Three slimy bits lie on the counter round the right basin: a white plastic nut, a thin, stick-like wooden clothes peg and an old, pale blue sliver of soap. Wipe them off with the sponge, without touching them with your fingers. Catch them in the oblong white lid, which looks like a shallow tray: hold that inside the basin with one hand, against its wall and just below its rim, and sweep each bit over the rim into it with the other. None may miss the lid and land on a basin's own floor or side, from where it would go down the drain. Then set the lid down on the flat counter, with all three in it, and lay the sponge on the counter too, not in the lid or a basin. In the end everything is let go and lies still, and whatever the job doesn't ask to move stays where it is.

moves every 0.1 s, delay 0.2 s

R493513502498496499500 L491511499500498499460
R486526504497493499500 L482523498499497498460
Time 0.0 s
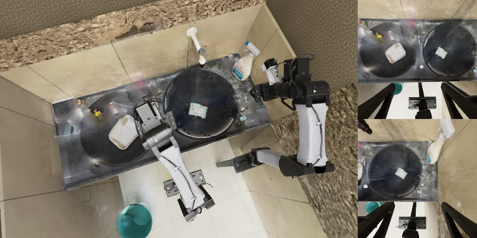C574 R585680335485589544595501531092 L475682299489590543595496531092

R480537506496490498500 L475531498499495497460
R483527508499491499500 L481521501502498498476
R482524511501490499500 L481519505504500498487
R481526513501489499500 L480522506504500497500
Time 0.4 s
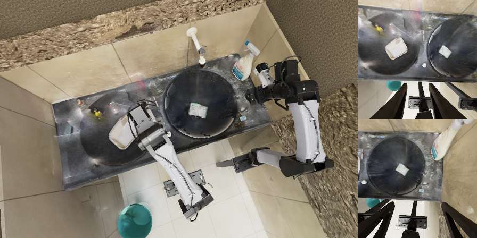C574 R581691334484592535593502537092 L469692296489592538592495539032

R477534512499487498500 L476529504503499497500
R481527511499489498500 L481524506503500497500
R481528512500488498500 L480523507503500497500
R480529512500488498500 L478524507504500497500
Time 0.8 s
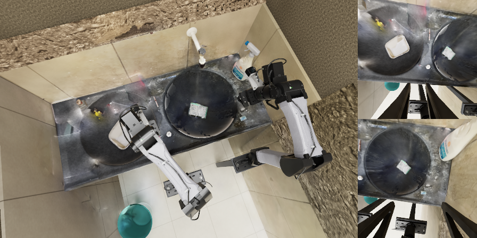C574 R576701336482594530589502545092 L462700295491593537590492543031

R477537511499486498500 L475530505503499497500
R480530510499489498500 L481525504503500497500
R480529510500489498500 L480524505503500497500
R479529511500488498500 L478524506504500497500
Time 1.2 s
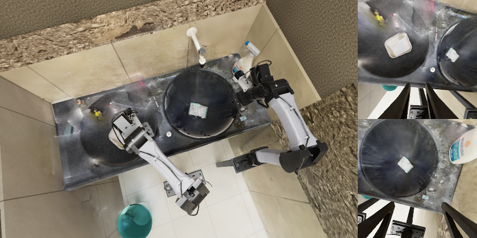C574 R571712338482595525584502555092 L455709295492593536587489547031

R477537510499487497500 L475531504503498496500
R482532509499489497500 L481526504503499497500
R482531509499489497500 L481525504503499497500
R481531510500488497500 L478525504504499497500
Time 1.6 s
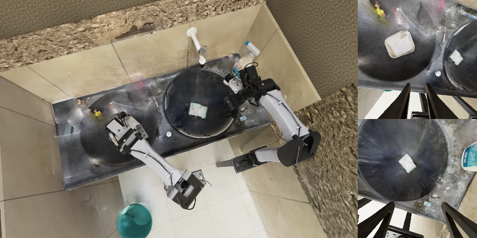C574 R564722339481596520578502563092 L448718294494593535585486552031

R478538509499487496500 L474531503504498496500
R483533506498489496500 L481528502503499496500
R483532507499488496500 L482527503503500497500
R483533508499488496500 L480526504504500497500
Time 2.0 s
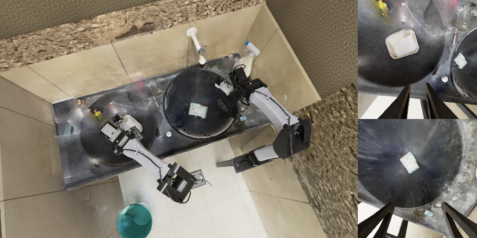C574 R558732341482597514571503570092 L441727293495594535581484556031

R479539508498487496500 L476532503504498496500
R484533505498489496500 L481527502503499496500
R484532506499489496500 L481526503503499496500
R482532508500488496500 L479526503504499496500
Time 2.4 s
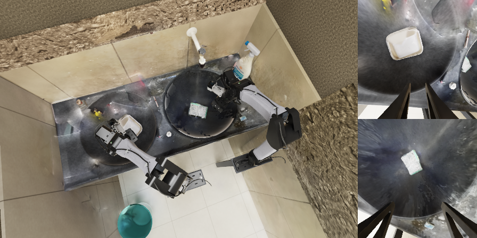C574 R553743343484598509563503577092 L434736293497594535578481559031

R479538509499486495500 L474530503504498496500
R482530508499488496500 L476522504504498498500
R481526512501488497500 L473518507505498499500
R479526515502488497500 L471517508506498499500
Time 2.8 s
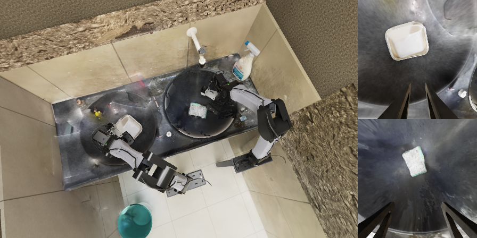C574 R548756343488599503555504583092 L429748291501594533574477563031

R476533515501486496500 L467524506505497498500
R481529510500488496500 L475521504504498498500
R482529508500488495500 L477522504504498497500
R481529510500488495500 L475521505505497497500
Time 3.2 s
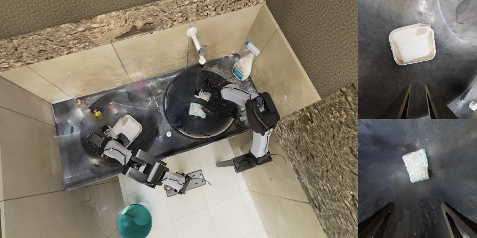C574 R542766346490600501546504589092 L421756291501594534571475566031

R477535512500487495500 L469526505505496497500
R483530507500489495500 L476522503505497497500
R485530505499488495500 L477523503504496496500
R483531507499488494500 L476523504505496496500
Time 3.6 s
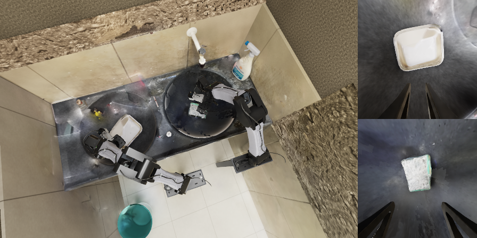C574 R536776348493600500537503593092 L414765290502594535568473568031

R480535509499487494500 L472527504505495496500
R485532503498488494500 L479524502504496495500
R495520497498491495500 L483522501504496495500
R501508497499494496500 L486517503504496496500
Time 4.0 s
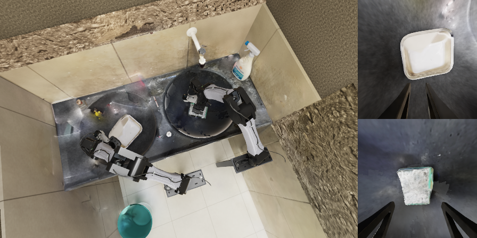C574 R529786351497600499528502596092 L406773290503593536565471570031

R502502499499496497500 L487515503504496495500
R502502499499497497500 L490514502504496495500
R501501499499498497500 L492513502504497495500
R501501499499498497500 L495511501504497495500
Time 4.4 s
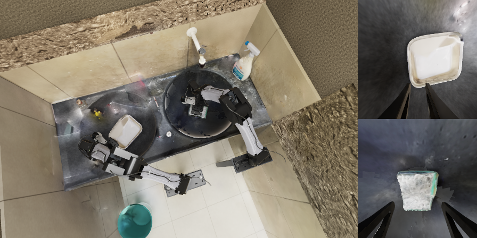C574 R529787351498600499525502597092 L401778290502593537563470571031

R502502497498498497500 L496509502504498495500
R504504493497498497500 L496509502503498495500
R505504491497499497500 L496509502503498495500
R505502493497500498500 L498509501503497495500
